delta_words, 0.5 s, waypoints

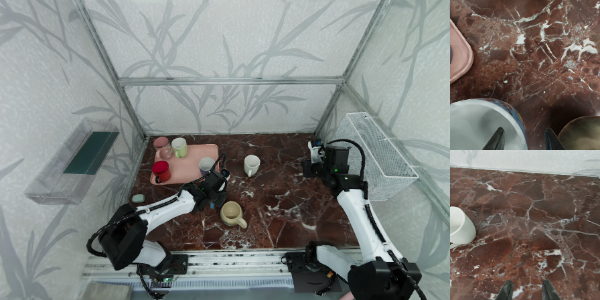R 348 646 465, -9 64 76, 99 0 11, 23. L -23 791 399, 31 82 49, 84 1 -55, 33. Camera 889, 0 77 64, 100 0 0

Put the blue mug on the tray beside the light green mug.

R right 0 open 1 L right 3 down 3 away 3 tipaway 0 close 33
